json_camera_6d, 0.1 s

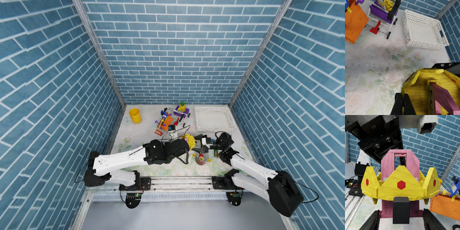R 114 173 674, -100 -4 1, 4 -90 43, 59. L 43 156 646, 38 -12 92, 91 -14 -39, 4. Camera 864, 1 -65 -76
{"right": {"position": [0.114, 0.173, 0.674], "rotation": [0.014, -0.434, -0.901, 0.042, -0.900, 0.434], "gripper": 0.059}, "left": {"position": [0.043, 0.156, 0.646], "rotation": [-0.177, -0.983, -0.056, 0.910, -0.142, -0.390], "gripper": 0.004}}

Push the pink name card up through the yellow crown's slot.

{"right": {"position": [0.114, 0.173, 0.675], "rotation": [0.013, -0.435, -0.900, 0.040, -0.899, 0.435], "gripper": 0.049}, "left": {"position": [0.048, 0.161, 0.659], "rotation": [-0.160, -0.986, -0.057, 0.916, -0.127, -0.380], "gripper": 0.000}}
